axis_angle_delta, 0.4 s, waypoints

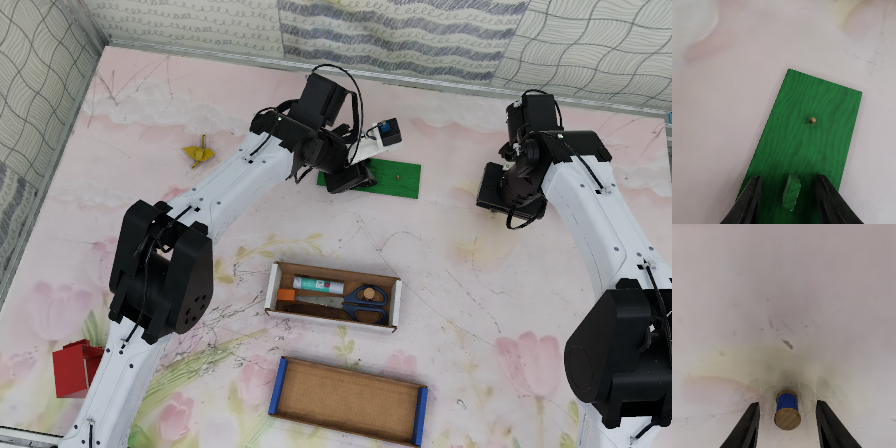R 508 -224 24, 16 -2 -99, -17 -99 0, 41. L 542 8 17, 22 -60 -77, -94 -35 0, 41. Camera 150 12 767, 35 4 -94, 15 -99 1

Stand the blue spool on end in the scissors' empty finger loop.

right position: 0.0 0.0 0.0; rotation: 0.78 0.62 -0.01 0.1; gripper: 3.4
left position: 0.1 0.0 0.0; rotation: 0.54 -0.71 0.44 0.2; gripper: 3.3
